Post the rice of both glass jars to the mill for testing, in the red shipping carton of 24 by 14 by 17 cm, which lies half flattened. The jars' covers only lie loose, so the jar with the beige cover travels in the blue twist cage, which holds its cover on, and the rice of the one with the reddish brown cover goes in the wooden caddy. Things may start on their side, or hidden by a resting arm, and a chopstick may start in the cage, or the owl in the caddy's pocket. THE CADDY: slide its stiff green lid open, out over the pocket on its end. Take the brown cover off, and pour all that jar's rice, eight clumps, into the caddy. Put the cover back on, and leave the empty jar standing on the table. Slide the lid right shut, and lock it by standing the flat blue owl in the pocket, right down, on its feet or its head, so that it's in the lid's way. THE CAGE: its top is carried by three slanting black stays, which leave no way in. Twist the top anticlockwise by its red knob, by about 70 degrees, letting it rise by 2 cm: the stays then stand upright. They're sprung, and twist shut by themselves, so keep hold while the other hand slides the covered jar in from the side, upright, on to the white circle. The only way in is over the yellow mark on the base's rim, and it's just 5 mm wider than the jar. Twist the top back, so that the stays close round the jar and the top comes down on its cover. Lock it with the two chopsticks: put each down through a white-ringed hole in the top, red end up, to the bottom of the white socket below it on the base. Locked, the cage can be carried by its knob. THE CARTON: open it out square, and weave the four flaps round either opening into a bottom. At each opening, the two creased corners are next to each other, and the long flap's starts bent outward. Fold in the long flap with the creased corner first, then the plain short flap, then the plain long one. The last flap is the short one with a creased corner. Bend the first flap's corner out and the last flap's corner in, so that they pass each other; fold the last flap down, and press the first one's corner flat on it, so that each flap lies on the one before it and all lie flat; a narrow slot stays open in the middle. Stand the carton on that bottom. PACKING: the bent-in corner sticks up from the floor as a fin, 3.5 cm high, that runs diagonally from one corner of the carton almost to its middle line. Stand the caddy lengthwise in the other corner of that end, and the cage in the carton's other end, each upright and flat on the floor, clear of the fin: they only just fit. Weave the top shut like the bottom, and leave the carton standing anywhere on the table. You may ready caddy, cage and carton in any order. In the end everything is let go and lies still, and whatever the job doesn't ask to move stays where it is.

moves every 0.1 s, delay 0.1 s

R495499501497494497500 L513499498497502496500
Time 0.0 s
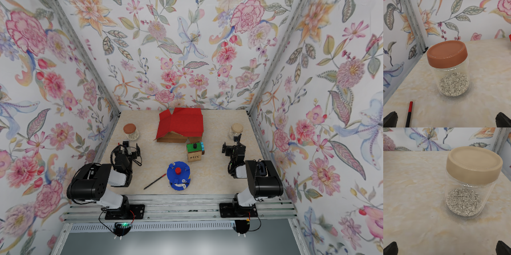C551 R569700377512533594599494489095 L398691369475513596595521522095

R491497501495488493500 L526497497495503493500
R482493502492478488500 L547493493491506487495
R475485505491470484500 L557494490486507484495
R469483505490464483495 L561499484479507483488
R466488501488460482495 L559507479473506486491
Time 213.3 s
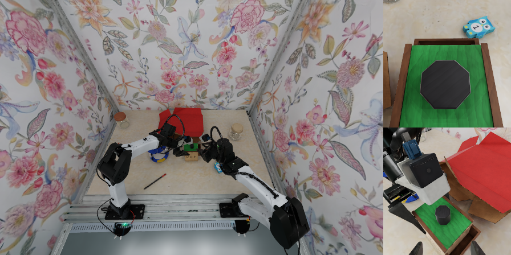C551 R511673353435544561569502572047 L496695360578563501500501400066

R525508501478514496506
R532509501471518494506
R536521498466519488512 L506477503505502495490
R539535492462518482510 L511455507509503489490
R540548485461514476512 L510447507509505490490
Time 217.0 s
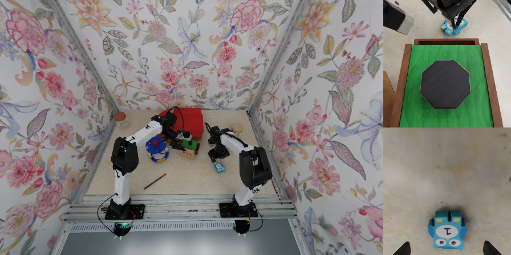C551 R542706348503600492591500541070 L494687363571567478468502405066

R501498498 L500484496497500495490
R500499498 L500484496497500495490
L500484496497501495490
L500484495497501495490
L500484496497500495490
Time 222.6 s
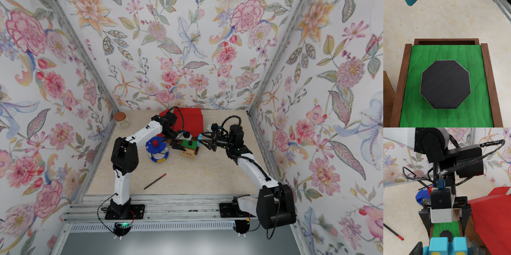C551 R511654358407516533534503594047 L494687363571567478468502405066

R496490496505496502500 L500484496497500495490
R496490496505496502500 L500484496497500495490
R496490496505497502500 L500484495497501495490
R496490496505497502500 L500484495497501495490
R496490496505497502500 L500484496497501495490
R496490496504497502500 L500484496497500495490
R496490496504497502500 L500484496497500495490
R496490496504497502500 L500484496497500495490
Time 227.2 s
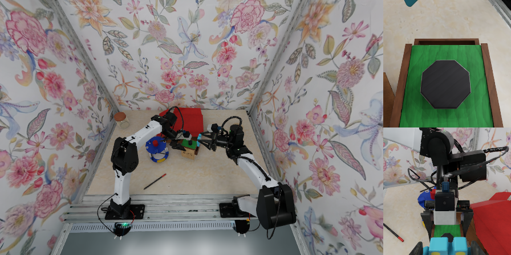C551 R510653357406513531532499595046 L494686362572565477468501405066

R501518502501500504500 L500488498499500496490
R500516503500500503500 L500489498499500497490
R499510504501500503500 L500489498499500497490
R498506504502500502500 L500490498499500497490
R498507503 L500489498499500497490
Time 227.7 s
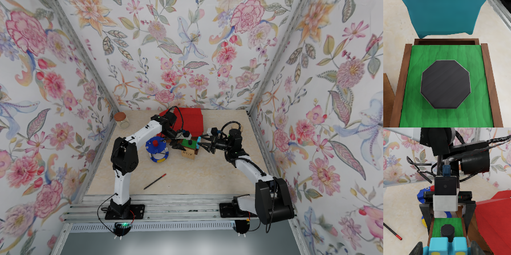C551 R510660357405510531531499595046 L494685362572565477468501405066

R498506502 L500490498499500497490
R499503502 L500489498499500497490
R499502502 L500489498499500497490
R500502501 L500490498499500497490
R500503501 L500489498499500497490
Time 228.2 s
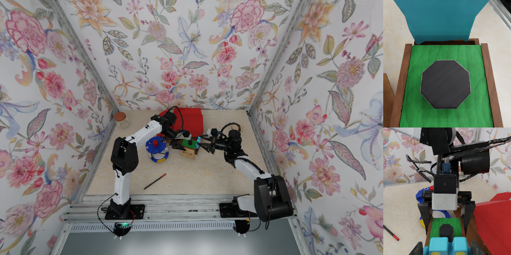C551 R509661357405509531531497595046 L494685362572565476468501405066

R500503501 L500490498499500497490
R500503501 L500489498499500497490
R500504501 L500489498499500497490
R500504501 L500490498499500497490
R500504501 L500490498499500497490
R500504501 L500489498499500497490
R500504501 L500490498499500497490
R500503501 L500490498499500497490
R500502501 L500490498499500497490
L500490498499500497490
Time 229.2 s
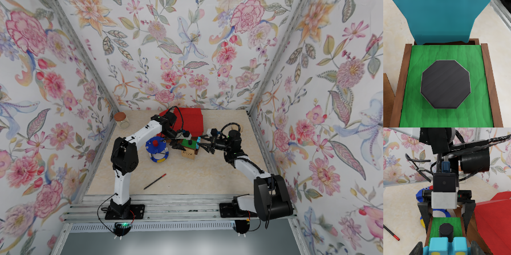C551 R509661357405509531531499595046 L494685362572565476468501405066

L500490498499500497490
L500490498
L500491499
L500492499
L500493500
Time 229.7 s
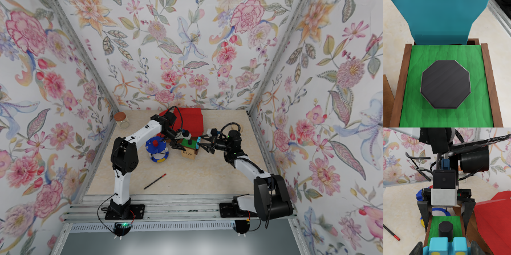C551 R509661357405509531531499595046 L494684362573563475468500405066

L500493500
L500493500
R498499499 L500493500
R497498497 L500493500
R495497496 L501493500
R496497495499500499500 L501493500
R496497497 L501494500
R496497499 L501495500
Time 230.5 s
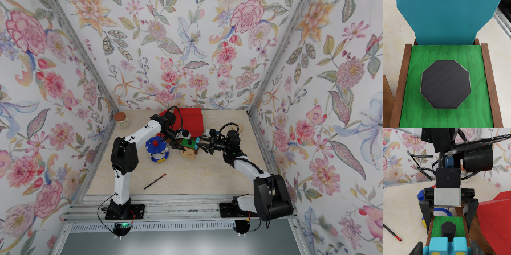C551 R508662357405510530530500595046 L493684362574563475468499405066

R497499500 L501495500
R498501500 L501495500
R499504500 L502495499
R499508500 L502495499
R499510501 L502495499
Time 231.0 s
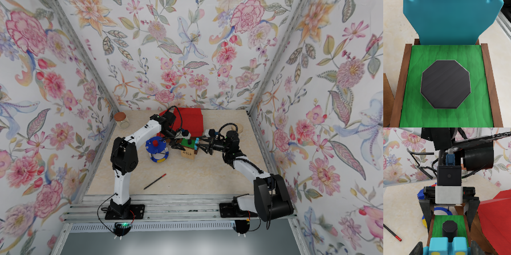C551 R507663356405510530531500595046 L493684362574563475469499405066

R500509501 L502495499
R500503501 L502496499
L502496499
R500497501 L502496499
R500497501 L502496499
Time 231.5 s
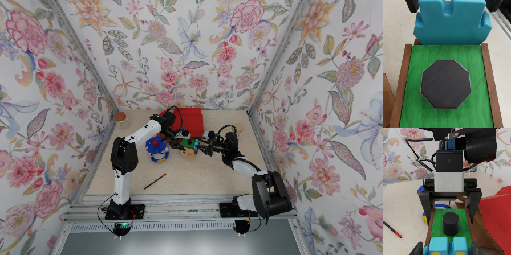C551 R507666356405511530530501595046 L493684362574563475469499405066

R500497501 L502496499
R500497501 L502496499
R500497501 L502496499
R500498501 L501496499
L501497500
hold
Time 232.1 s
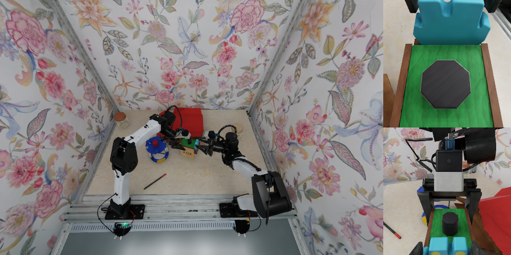C551 R507666357405510530530500595046 L493683362574563475469500405066

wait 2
R500502501
R500505501
R500508500500501499500
R500511500499501498500
R499511499
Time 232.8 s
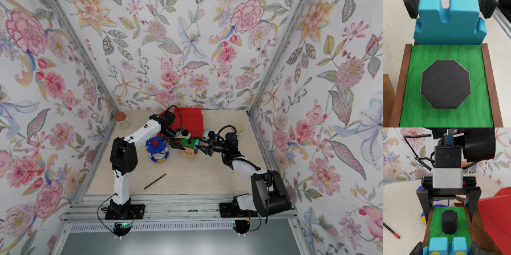C551 R507667357405510531531500595046 L493683362574563476469500405066

R499511499499500498500
R499508499
R499504499
R499504498498499498530
R499504498498499498530
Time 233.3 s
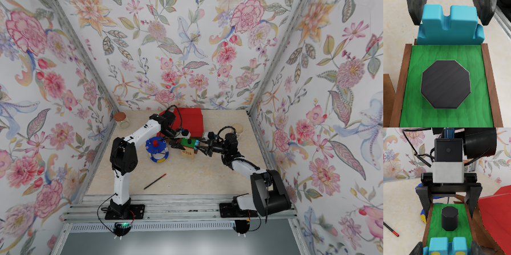C551 R507668357406511531531499595052 L493683362574563476469500405066

R500503499498500499517
hold
hold
hold
R508498497
R516495494
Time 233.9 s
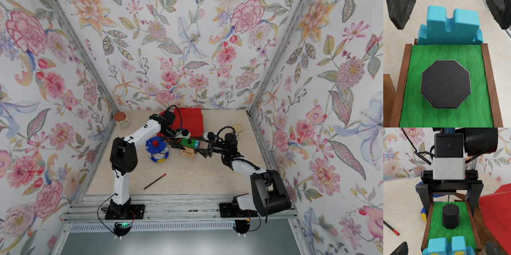C551 R507669357406512531531500595075 L493683362574563476469501405066

R523492490
R527489487
R529488483500496500500
R530489480498495500500
R520491483498495500500
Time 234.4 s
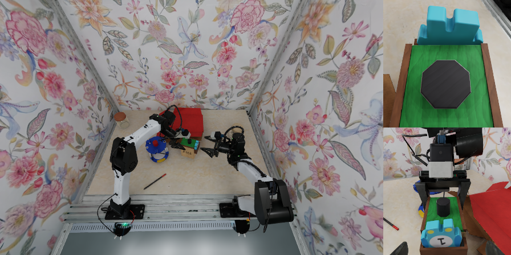C551 R517666356407512534535499594075 L493683362574563476469501405066

R508492486499494500500
R500494490500495501500
R499495492500496501500
R499494494501497501500
R499494495501497501500
